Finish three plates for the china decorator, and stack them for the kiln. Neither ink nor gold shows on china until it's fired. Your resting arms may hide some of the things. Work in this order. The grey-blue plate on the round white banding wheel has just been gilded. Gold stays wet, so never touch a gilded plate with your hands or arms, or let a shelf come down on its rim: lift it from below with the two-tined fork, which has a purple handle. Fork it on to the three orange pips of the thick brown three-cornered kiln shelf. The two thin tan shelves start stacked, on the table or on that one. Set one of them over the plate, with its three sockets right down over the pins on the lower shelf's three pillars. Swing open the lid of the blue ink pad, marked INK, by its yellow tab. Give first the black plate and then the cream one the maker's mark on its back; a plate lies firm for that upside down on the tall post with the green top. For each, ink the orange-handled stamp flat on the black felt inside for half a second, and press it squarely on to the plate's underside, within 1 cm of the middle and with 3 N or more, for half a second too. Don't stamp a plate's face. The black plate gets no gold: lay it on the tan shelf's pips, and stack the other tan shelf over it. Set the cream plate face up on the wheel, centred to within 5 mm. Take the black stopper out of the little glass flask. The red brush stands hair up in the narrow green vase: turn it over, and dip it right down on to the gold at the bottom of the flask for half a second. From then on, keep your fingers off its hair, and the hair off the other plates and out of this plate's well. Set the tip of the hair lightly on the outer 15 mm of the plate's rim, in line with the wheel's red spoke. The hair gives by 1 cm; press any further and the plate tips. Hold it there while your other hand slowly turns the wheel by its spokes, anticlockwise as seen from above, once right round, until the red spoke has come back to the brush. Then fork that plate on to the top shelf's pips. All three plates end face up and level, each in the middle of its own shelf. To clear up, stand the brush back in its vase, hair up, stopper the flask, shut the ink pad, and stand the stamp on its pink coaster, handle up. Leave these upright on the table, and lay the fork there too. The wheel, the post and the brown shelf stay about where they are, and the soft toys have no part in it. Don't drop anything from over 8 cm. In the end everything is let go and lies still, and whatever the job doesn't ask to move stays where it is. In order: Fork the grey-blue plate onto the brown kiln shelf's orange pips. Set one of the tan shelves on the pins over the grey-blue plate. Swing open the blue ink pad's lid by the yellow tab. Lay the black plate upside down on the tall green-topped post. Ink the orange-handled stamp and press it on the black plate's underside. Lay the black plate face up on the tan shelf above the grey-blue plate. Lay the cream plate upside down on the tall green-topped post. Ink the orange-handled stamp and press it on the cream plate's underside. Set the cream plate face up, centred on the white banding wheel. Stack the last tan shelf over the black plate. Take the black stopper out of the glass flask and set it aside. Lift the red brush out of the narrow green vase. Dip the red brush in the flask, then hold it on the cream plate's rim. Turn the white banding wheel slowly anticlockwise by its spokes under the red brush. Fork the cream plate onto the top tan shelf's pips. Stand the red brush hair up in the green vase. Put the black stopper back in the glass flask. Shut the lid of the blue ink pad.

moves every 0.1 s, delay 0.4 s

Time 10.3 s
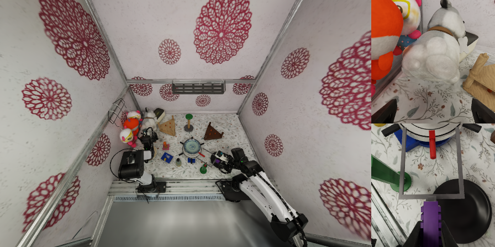C550 R562697319453582533558500582021 L414695386468528590594495535093

R483492521504504502490
R479490524505504502490
R476490527504504502490
R475490529504503502490
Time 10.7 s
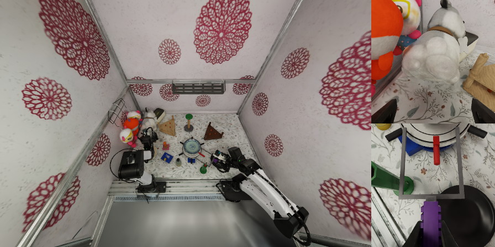C550 R558697321452582531556501583021 L414695386468528590594495535093

R474489530505503502490
R474489529505503502490
R473489527505503502490
R476488525505502502490
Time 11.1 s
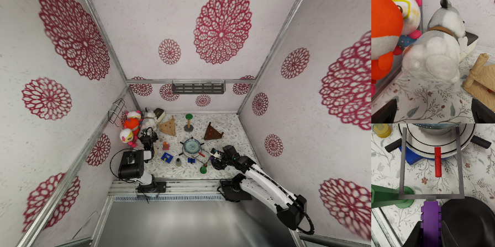C550 R551698325452582530556502583021 L414695386468528590594495535093

R479489522505502502490
R484490518504502501490
R487492516503502501490
R492492513503502501490
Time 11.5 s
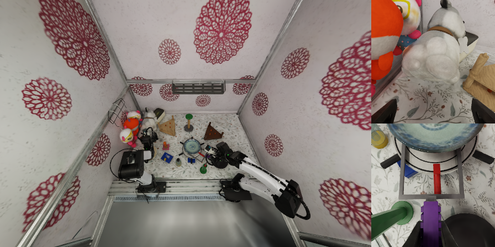C550 R544698331453583530557503582021 L414695386468528590594495535093

R495493510503501501490
R498489507503501500490
R499486505
R499484505
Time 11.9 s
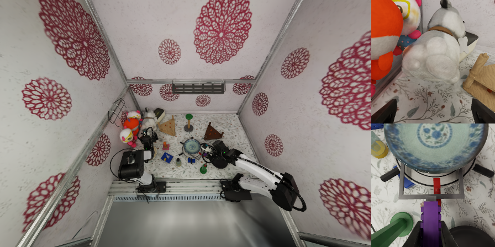C550 R539698334452583530557502582021 L414695386468528590594495535093

R500485503
R502485502 L506498497498498500460
R503484501500501498490 L512497495497496499460
R503477500 L529495493494495499464
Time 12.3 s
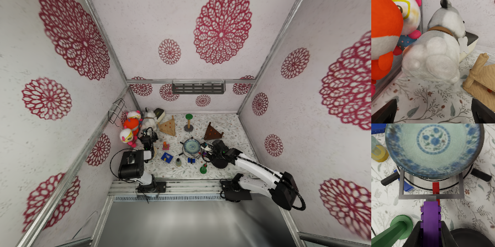C550 R538696335452582532557502582021 L414695386468528590594495535093

R502473498500500498490 L541493493493494499484
R506465505501504499490 L552494494492494499492
R511458513502508500490 L555496496492493499500
R523471528503517500490 L558498496493493500500
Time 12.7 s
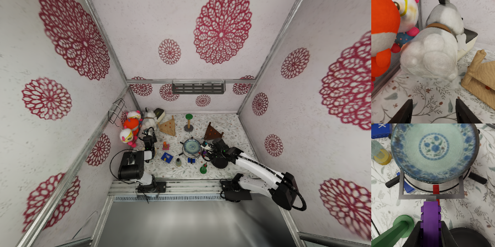C550 R538692335452582531557502582021 L418696385468531589594496535050

R535488541503525500490 L559499496493492500500
R543500547501530499490 L558500498494492501500
R545500548501532499490 L555500500495492501500
R543499550503532500490 L547499505497493501500
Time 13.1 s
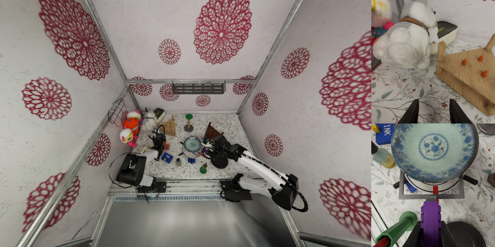C550 R538683336453582533559502581021 L439693385471537588595497532038

R542494553505532500490 L542500510498494502500
R542490557507532501490 L520504517499494502500
R543486559508532501490 L501508521500495502500
R538493555509528501490 L492507514500496502500
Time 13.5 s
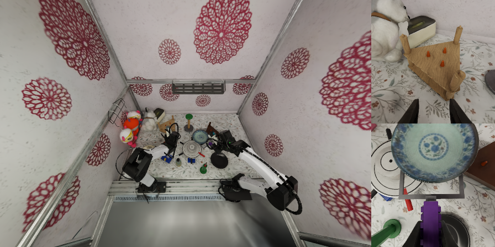C550 R552683348465583543580502560021 L464692386473541587595497531038

R533500549509524500490 L491502510501496502500
R519508533507515500490 L497496506
R509512520506507500490 L500494505
R504514511505503499490 L500495505
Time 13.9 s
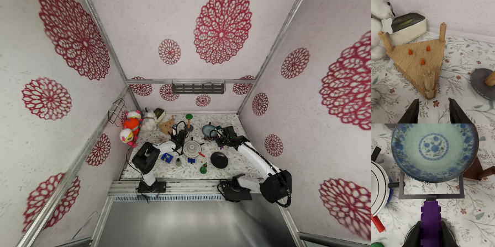C550 R565686362481584550595502532021 L472695390471543586594499533038

R504514507504502499490 L499495504
R504507508504502499490 L499496504
R504501510504502499490 L498497502
R503497511505502499490 L498499501
